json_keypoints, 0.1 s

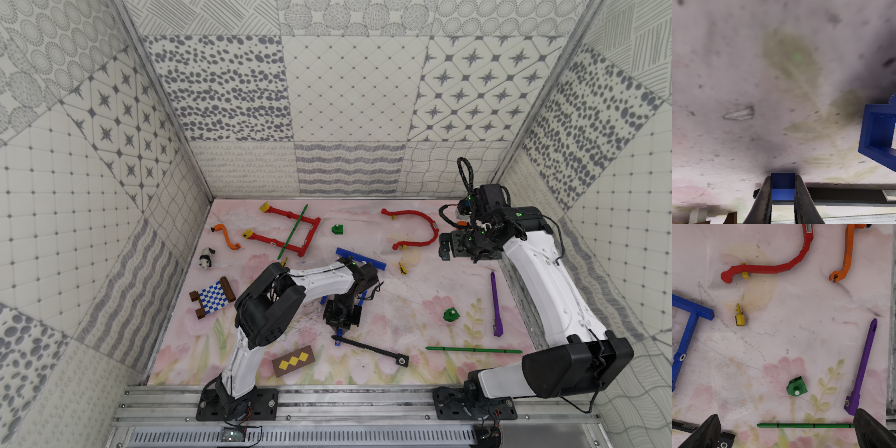R 310 -276 244, 36 0 -93, 1 -100 0, 92. L 185 39 17, -27 5 -96, -23 -97 1, 16. Camera -118 57 881, 64 -1 -77, 0 -100 0
{"right": {"points": [266.8, -275.9, 355.8, 310.0, -219.7, 243.9, 310.6, -331.7, 244.0]}, "left": {"points": [217.6, 32.4, 132.6, 181.3, 21.2, 17.4, 189.4, 56.2, 17.1]}}

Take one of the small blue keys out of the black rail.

{"right": {"points": [266.9, -275.9, 355.8, 310.0, -219.7, 243.8, 310.6, -331.7, 243.9]}, "left": {"points": [223.0, 33.0, 133.6, 191.4, 27.9, 17.5, 195.9, 47.3, 17.1]}}
